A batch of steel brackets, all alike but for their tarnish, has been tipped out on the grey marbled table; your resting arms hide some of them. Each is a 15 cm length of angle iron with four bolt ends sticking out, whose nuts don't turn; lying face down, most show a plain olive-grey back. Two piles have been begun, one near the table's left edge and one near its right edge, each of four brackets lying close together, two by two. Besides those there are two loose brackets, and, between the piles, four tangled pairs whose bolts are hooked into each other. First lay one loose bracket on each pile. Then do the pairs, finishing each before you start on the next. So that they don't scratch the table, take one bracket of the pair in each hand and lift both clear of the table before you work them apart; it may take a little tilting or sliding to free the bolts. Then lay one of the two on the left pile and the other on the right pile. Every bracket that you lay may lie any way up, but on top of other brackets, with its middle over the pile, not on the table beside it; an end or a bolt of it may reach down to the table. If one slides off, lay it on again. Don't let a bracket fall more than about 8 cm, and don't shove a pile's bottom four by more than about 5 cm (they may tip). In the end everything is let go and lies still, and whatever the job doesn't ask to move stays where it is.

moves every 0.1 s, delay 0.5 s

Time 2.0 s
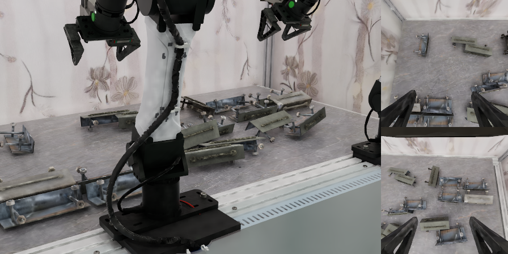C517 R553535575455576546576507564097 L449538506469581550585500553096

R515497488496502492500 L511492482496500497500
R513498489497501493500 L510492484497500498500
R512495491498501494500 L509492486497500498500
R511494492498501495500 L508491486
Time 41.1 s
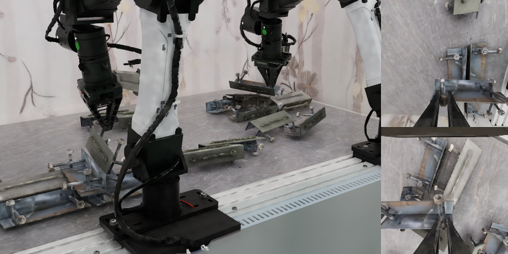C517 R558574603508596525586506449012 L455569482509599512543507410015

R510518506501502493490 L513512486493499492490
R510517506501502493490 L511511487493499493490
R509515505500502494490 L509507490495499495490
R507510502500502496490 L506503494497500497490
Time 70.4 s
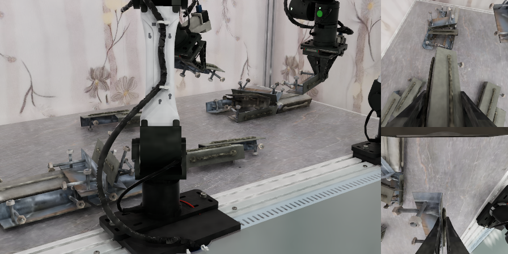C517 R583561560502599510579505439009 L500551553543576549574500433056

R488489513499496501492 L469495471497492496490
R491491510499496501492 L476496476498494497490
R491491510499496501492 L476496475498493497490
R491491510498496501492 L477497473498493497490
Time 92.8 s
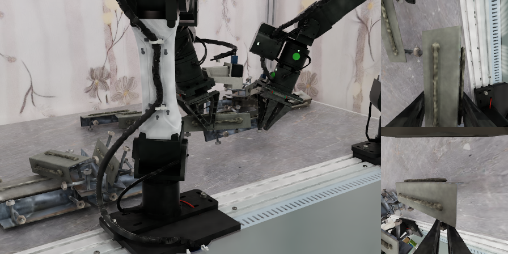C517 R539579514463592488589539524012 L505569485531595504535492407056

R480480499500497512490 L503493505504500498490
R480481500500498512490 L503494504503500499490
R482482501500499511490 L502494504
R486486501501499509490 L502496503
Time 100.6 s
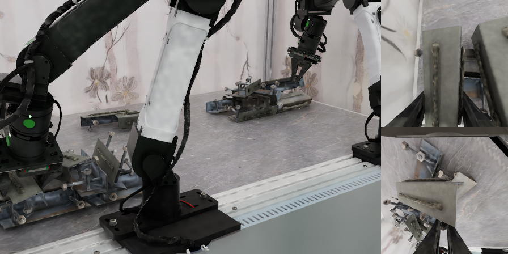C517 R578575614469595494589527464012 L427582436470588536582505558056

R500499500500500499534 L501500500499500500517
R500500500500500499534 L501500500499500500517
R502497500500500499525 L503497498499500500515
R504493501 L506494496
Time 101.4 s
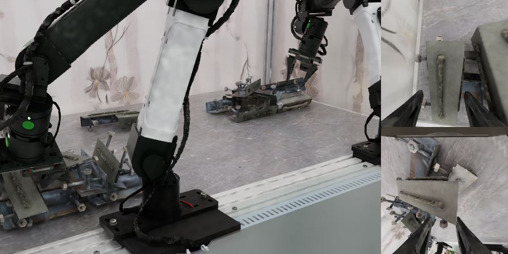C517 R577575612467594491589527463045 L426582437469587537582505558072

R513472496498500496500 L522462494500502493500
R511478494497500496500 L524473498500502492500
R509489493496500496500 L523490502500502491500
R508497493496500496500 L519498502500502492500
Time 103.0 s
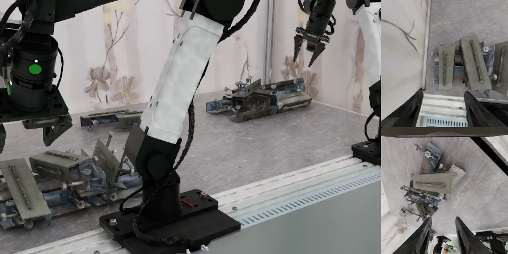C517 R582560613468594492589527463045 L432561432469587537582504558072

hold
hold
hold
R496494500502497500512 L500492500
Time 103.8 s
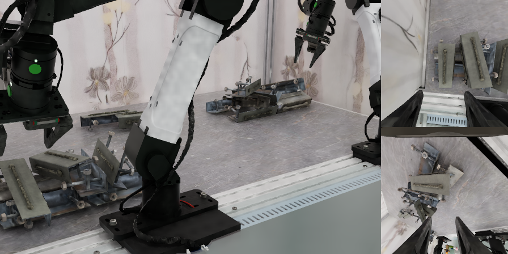C517 R583560613469595491589525462045 L432561431471589536582504558072

R473491497507481502506 L513467509501501496492
R473495498508480502506 L514468514501501494492
R476498497507482502500 L512471513501501494500
R473499499508481503505 L505472516500500495492
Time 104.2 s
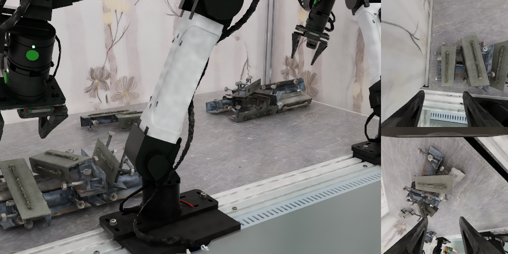C517 R582557614469595494590528466061 L431555430468588535582507557064

R471499501510480503505 L499473517500500496492
R473499502509482503500 L496477516499499497500
R470500501510481504505 L492479519499498497492
R469501501511480504500 L490482524499498496493
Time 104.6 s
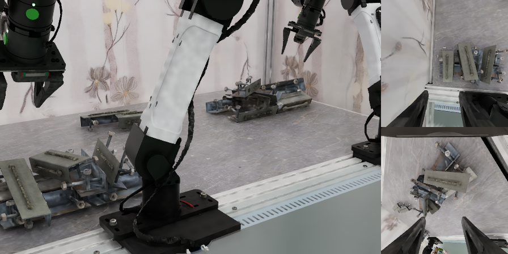C517 R575555614468595495594530483068 L432542432468588534583509555054

R471501501510481504500 L489485523499498497500
R470502499510481504500 L489490527499497496500
R468503497510480504500 L491494531499496494500
R471504497509481504500 L492496530500496494500
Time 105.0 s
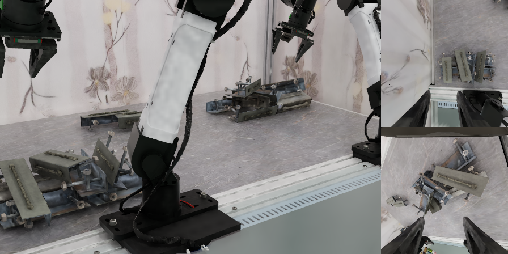C517 R568555613468595496595532500073 L430532437469589534585510551045

R469504496509480504505 L493499531499495494500
R468504495510480505505 L496502533498495493500
R470504495508482504500 L497503531498495494500
R468505494509481505500 L497506533498495494500
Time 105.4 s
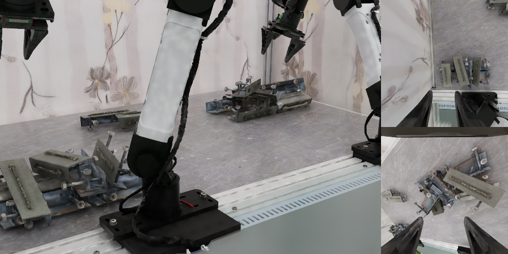C517 R560555613466594499593533518076 L426526447472590534587510548040

R466502494510480505500 L497507534498494495500
R468503495509481505500 L496506531498495496500
R467503492510480505500 L494506535499495498500
R466505492510480506500 L490506536499495501500
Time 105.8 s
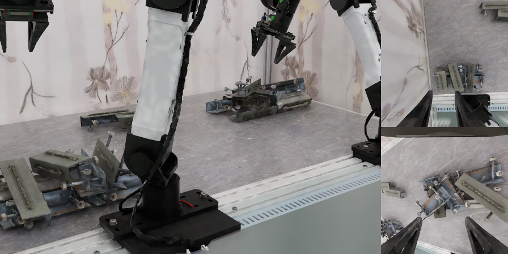C517 R553556612465594501588533536081 L424526459478592533589505545040

R468505492509481505500 L489505533500495502500
R466503491509481506500 L490506537501496503500
R464502491510480506500 L490507538501495503500
R467504491509481506500 L491506536501495504500
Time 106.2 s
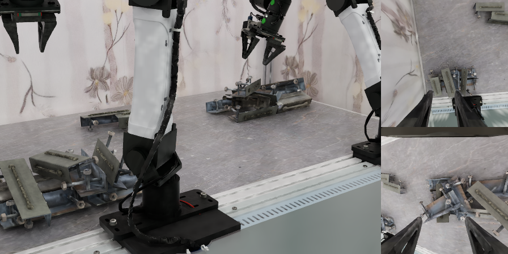C517 R545557610462593502580531552081 L425528471486594530590500544040

R466506488509480506500 L492508539502496504500
R465508487509480506500 L493508539503495504500
R468507488509481506500 L493507536503495504500
R465506487510481506500 L495509539503496504500
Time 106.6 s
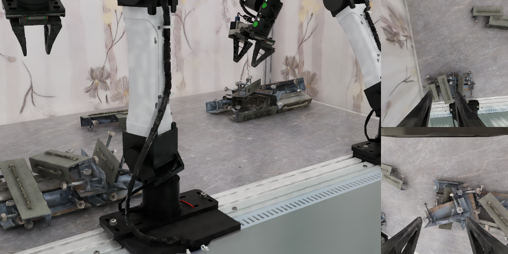C517 R537558608460592503570528566081 L424531482487595529590499544040

R464506486510480506500 L495510541503496504500
R467505487509482506500 L496508538504496504500
R466506485510481506500 L497510539504496503500
R466507483510480507500 L498511539504495504500
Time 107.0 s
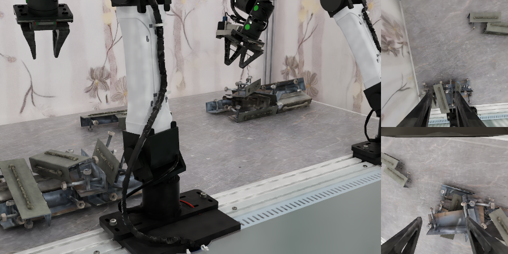C517 R529560605457590503557524579081 L425535493487595528590500543040

R468507484509481507500 L499510537504496504500
R466505482510481507500 L501513539504496504500
R464505481511480507500 L501514539505496503500
R467505482510482507500 L500514536504496503500
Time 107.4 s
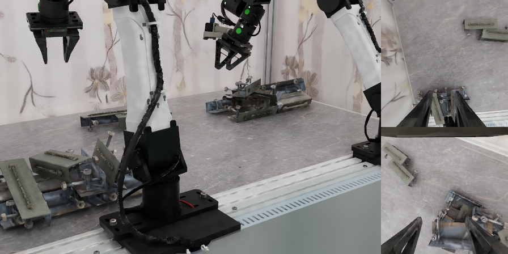C517 R521561601454588503543519588081 L427539505487595529591500542040

R466506480510481507500 L502517537504496503500
R466507479510480507500 L503518538505496503500
R468507481509482507500 L502515535505496504500
R467508478510481508500 L503519535505496503500
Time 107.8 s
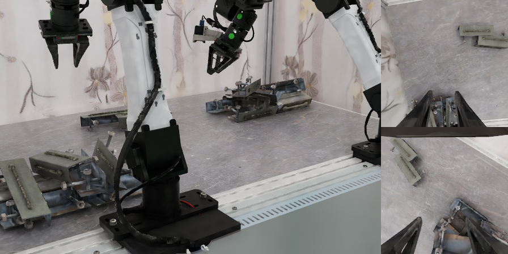C517 R513563596450587503528513595081 L429544516486594530591500542040

R466508475510480508500 L503523535504496503500
R468506477509482508500 L503523531504496502500
R466506475510481509500 L503528531503497502500
R465508473510481509500 L503530531503497502500
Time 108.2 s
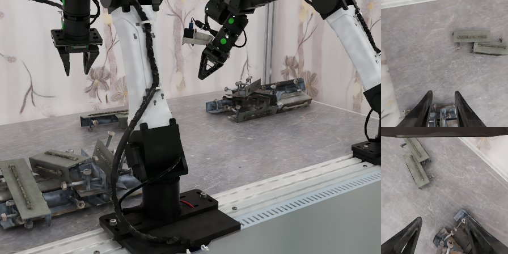C517 R505565591447585502511505599081 L432550526486594531591500542040

R468508475510482508500 L502530527503497502500
R468510476509483508500 L501531524503497502500
R471510478508485508500 L498527519503496502500
R474510480507486508500 L496524517503496503500
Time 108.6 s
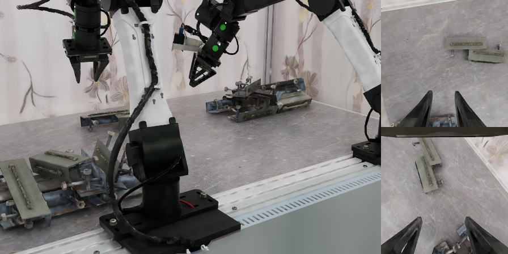C517 R497568585444583500496497600081 L436557536486593533591499541040

R477508482506488507500 L496522515502497502500
R479506484506489507500 L497520512502497502500
R483502488504492506500 L497515509502497502500
R485503489503493505500 L497512507502497502500
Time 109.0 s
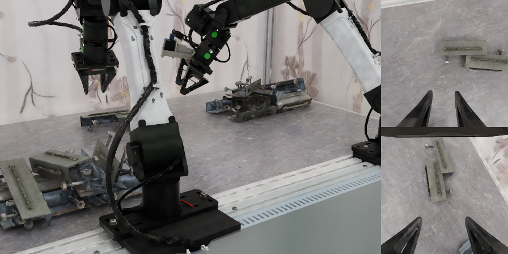C517 R490571578441580498481489598081 L438565543486593534591499541040

R487504490503494505500 L498511506501497502500
R486504490503494505500 L498514505501498502500
R486504489503494505500 L498515504
R486505489502494504500 L497515504
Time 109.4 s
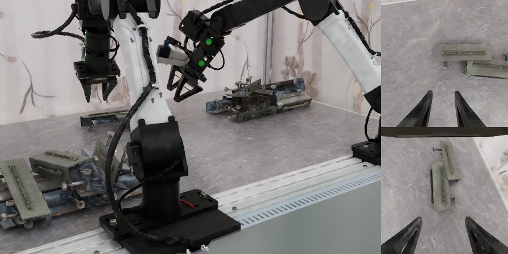C517 R485574574438579496473483595081 L438571547485593535591499542040

R487505490502494504500 L497514504
R489504491502495504500 L497512504
R489499493502496505500 L498510502
R490495494502496505500 L498508501
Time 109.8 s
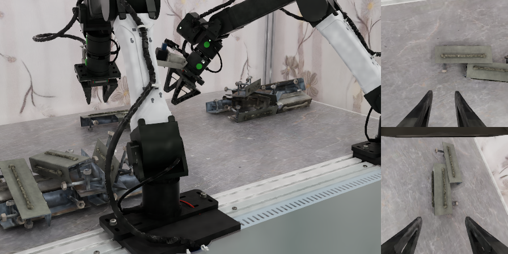C517 R483576573437578496471481594081 L438573548485592535591499542040

R491496494502496504500 L499507501
R492497493501496504500 L499507501
R492497493501496504500 L499507501
R493497494501497504500 L499506500
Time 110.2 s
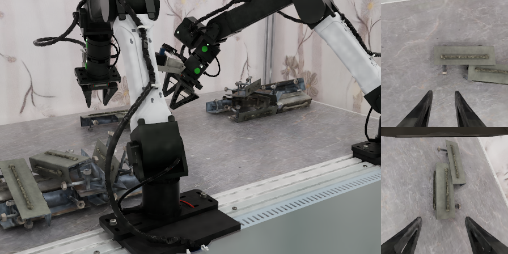C517 R482578572438578495469481593081 L437575549485592536591499542040

R495498495500498502500 L498504500
R498500497 L498502501
L499500501
hold
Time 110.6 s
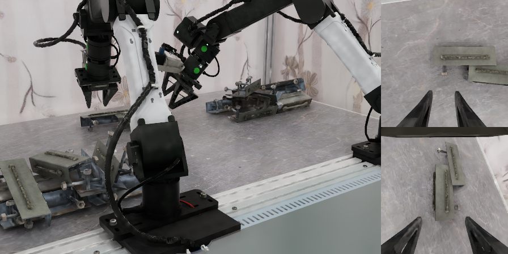C517 R481578572437577495468479593081 L437575549484592536591499542040

hold
hold
R498504501499499501500 L500503501498500499500
R495507502 L500508503497500498500
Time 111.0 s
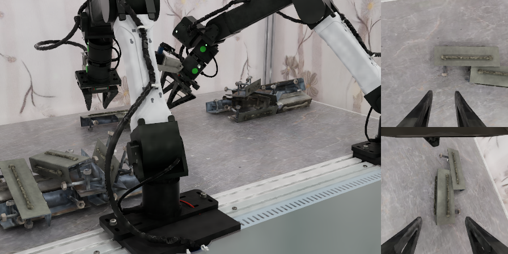C517 R479577570435576494467478592081 L437577549483592536590500544040

R489514502498499502500 L498515507497500498500
R484517502 L498519509497500497500
R484509503499499503500 L499512507498500498500
R483502502500499503500 L498509508
R482497501501500504500 L498505508
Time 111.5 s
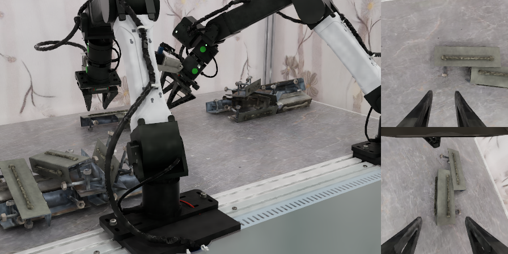C517 R479578570435576493466479592081 L437578549483592535590500544040

R482496501501500504500 L498505510
R484499500 L498505509
R487501501 L498504509
R488500501 L498502509
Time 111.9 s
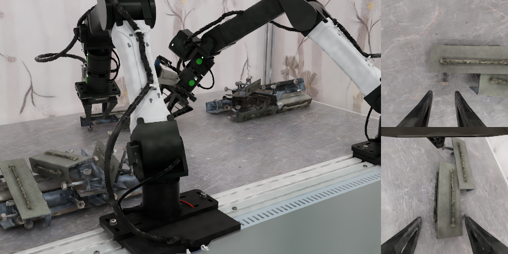C517 R477586570436577491465482592081 L436585551484594531590500544040

R489498502 L497501510
R489496502501502502500 L498499509
R490495503501502502500 L498499509
R490496503501502502500 L498498508
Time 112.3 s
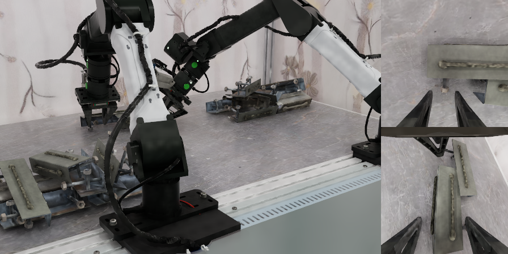C517 R473588569435575490463480591081 L436589552485594530590500544040

R492495504501503502500 L498497508
R493494504501503501500 L499496507
R495493504501503501500 L499495506
R495493504 L499494506
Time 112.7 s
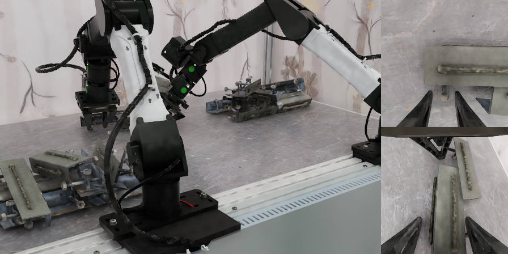C517 R471591569435575490463481591081 L435592553485594530590500544040

R496494504 L499494505
R496494505 L499494505
R496494504 L500495504
R498496503 L500497503
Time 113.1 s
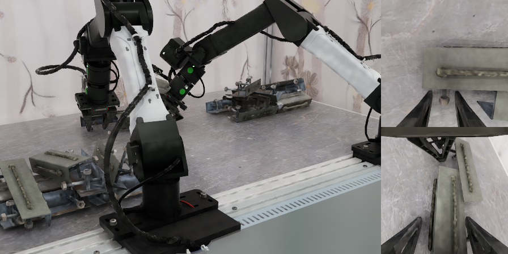C517 R470591569435575490463480591081 L435592553485594530590500544040

hold
hold
L501501499
L501502499
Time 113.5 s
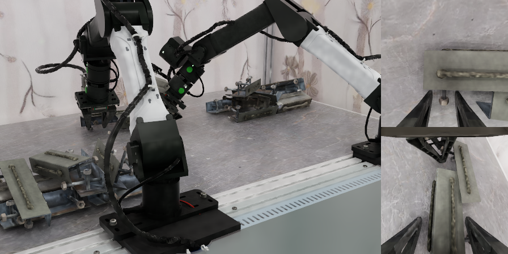C517 R469590569434574491464480591081 L435592554484594531590500544040

L501501499
L501501499
hold
hold
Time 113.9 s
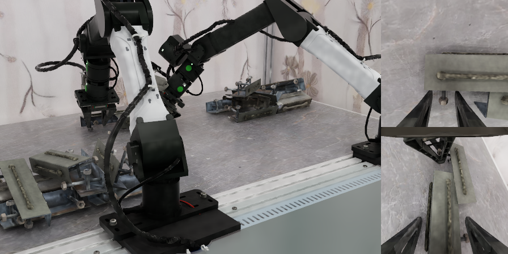C517 R469589570434574492466479592081 L434591555484593532590500544040

R501501499499499500460 L500500499500500500460
R501501499499499500460 L500500499500500500460
R501501500499499500460 L500500499500500500484
R501501500500500500460 L500500499500500500486
R500501500500499500460 L500500499500500500486
R501501500500499500460 L501500499500500500486
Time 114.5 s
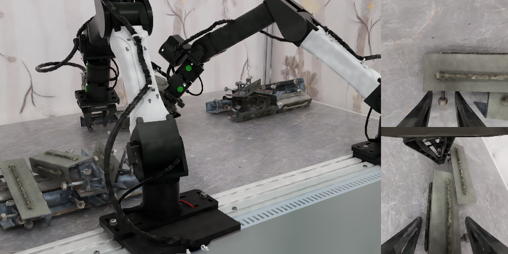C517 R469589570434574492466479592072 L435591555485593532590499544028

hold
hold
hold
hold
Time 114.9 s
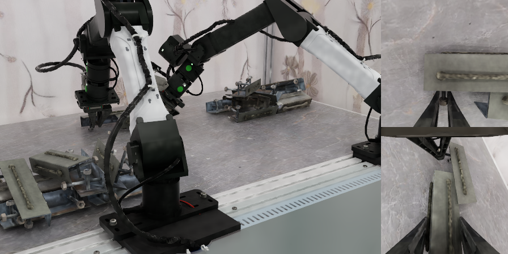C517 R469589570434574492466479592056 L435591555485593532590500544014

R501494500 L501494500
R501487499 L503487500
R508476497 L509476497
R515465495 L515464495
R521460493 L521459493
R524456491 L523455494
R517456495502500504490 L516454500506500502490
R510456499504500505490 L509454504508500504490
R502459503504499505490 L501457509510501506490
R499463504504498504490 L497461512511502507490
R498464505504498503490 L496463514511503507490
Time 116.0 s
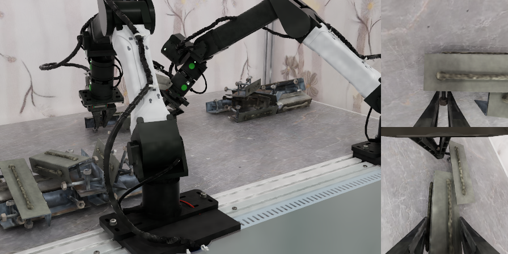C517 R473588567437577489464483592056 L439590551487596526590500544015

R496462506504497503490 L493462518512503508490
R494462507505497504490 L491462520512503510490
R493464506504496504490 L490464520512504510490
R491467505503495503490 L488467520512504511490
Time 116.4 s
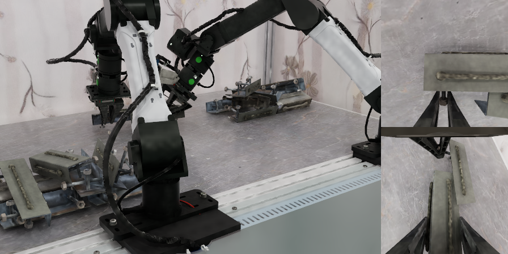C517 R478585565439578487464487592056 L444587549488596525590500543015

R490468503503494503490 L487468520512504512490
R491467500502493502490 L487468521512505514490
R492465497501492501490 L487467522512506515490
R494461493501492503490 L485467523511506514490
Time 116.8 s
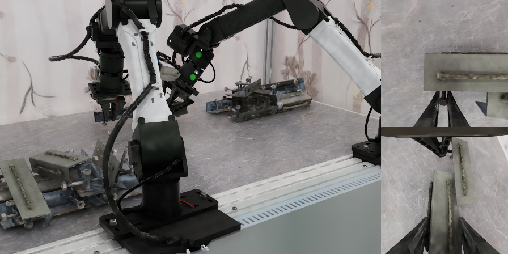C517 R480583565443581486462489592056 L445585550487595527591500541015

R495458487501492505490 L484469522509505512490
R497456483503494510490 L484472519507502507490
R496453482504496514490 L483474518506499503490
R496454483505496515490 L484475519506499503490
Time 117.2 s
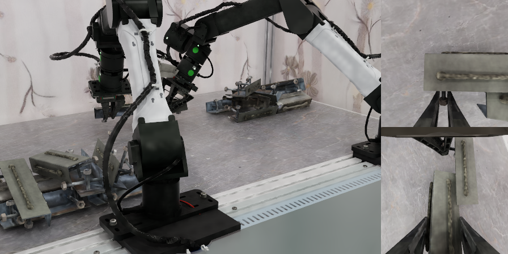C517 R480581566447583484460493591056 L444584552485594531592502539015

R495451484505497516490 L485477518507497501490
R492450485506498517490 L482478517507494500490
R492448485506499518490 L481479516507492499490
R489447487506499517490 L480479516507492499490
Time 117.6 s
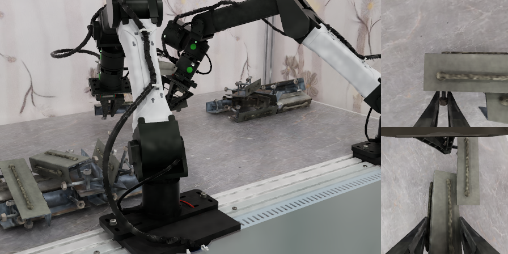C517 R480580567449584483460494591056 L444583553485593532593503536015

R487446491506500518490 L482479513507492498490
R486446499506503518490 L487479511506493497490
R488449503506503517490 L491481510505495498490
R487449505505503515490 L493484510505496499490
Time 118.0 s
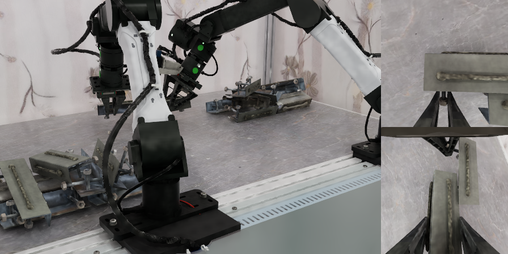C517 R482579565444582485461490592056 L445582554489595529594500534015

R487450505505502515490 L493485510506497500490
R487450505505502514490 L493485511506498501490
R487451505505502514490 L493485511506498501490
R487450505505501514490 L493486510506499501490
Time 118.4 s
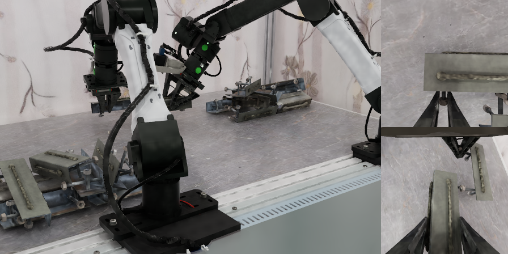C517 R483577560441579486461487591056 L442581555490595528592498540015

R489454504505501512490 L495489509505499501490
R490460501504499511490 L496494506504499501490
R490465500504498510490 L495497503502499502490
R490469499503497510490 L495499501501499503490
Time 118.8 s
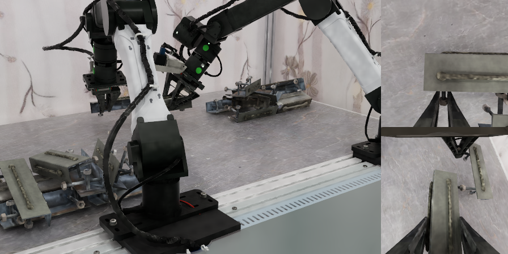C517 R483576560439578487462486591056 L441580555490595528591497542015

R490471498502497510490 L494500499500499503490
R490473497502496509490 L494501498499499503490
R490476497502496509490 L494503497498498503490
R490481497501496507490 L495506496498498503490
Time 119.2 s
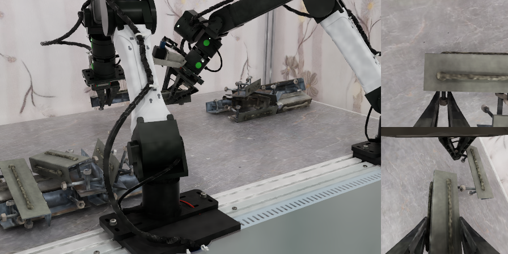C517 R482573562437577491466483593056 L442577557493594533591493541015

R491486497501497506490 L495507495497499503490
R494492497500498503490 L495507494496499503490
R501507498 L497506495497500501490
R507533504498504490490 L504504498
